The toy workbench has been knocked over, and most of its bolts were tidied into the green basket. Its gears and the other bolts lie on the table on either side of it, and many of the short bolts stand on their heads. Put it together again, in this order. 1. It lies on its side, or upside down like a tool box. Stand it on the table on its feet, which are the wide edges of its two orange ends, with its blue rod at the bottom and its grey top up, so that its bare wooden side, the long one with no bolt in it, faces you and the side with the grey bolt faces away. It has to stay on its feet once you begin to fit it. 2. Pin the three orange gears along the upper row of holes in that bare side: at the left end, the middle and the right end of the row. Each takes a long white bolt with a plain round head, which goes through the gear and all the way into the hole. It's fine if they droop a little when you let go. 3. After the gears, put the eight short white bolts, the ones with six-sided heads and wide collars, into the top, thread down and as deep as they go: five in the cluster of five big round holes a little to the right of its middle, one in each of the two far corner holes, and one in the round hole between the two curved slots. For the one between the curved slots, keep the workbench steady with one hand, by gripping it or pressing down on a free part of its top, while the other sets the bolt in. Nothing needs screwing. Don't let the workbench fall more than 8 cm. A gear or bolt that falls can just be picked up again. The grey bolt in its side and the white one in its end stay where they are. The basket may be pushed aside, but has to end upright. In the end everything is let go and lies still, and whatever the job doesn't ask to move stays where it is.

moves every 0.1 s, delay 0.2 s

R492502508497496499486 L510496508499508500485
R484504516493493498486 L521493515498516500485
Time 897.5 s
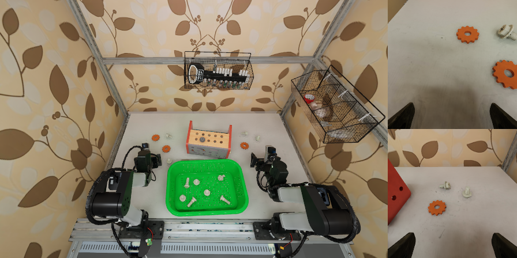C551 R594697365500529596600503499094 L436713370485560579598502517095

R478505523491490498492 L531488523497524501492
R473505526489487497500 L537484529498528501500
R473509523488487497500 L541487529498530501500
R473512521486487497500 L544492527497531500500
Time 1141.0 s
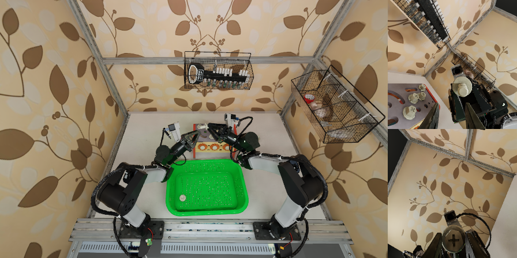C551 R518644372414472542489592538030 L508649367575471560527430434034

R516506505505511486490 L494528472492499526500
R508507500506510483490 L495538475490500529500
R506510500506511481490 L496546476488501531500
R506514503505512479490 L495549476488502532500
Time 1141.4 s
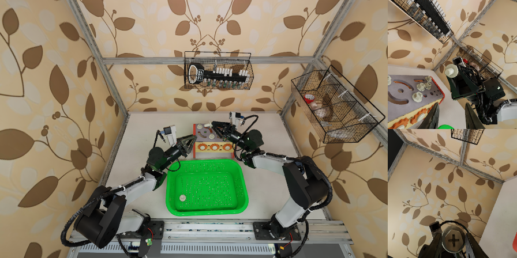C551 R523644375415476548498591542030 L503649359577485563540435435034

R506516504504512478490 L494546475489503531500
R506515504505511478490 L494540474491504531500
R507513504505510478490 L493532475493505530500
R507509504506509477490 L492527476495506529500
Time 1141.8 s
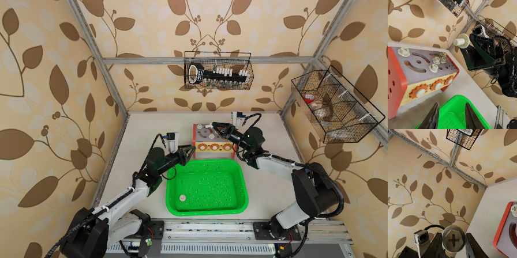C551 R524647376417489555519587546030 L501661352578514561557443441034

R506505503507508477490 L490526476495507529500
R506502502507506477490 L490527475495508529500
R506503502507505477490 L490525475496509528500
R507505502506505476490 L489524474496510527500
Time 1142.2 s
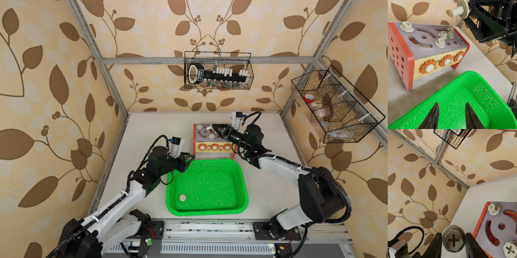C551 R526651378421503561540579547030 L500669345574539555567456440034

R507506501506504476490 L488523475497510527500
R507505500506503476490 L488522476497511527500
R508503499506502476490 L488523476497512527500
R508502499506501476490 L487524477496513527500
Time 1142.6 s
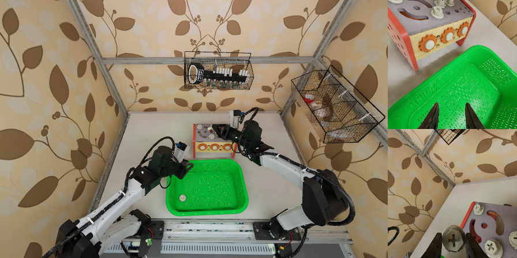C551 R527654379426517565558566549030 L498676338567560545570472434034

R508502498505500476490 L487523477496514526500
R508502498505498476490 L486522477496514525500
R508504498504498476490 L486521477496515525500
R508506498503497476490 L486520477496515525500
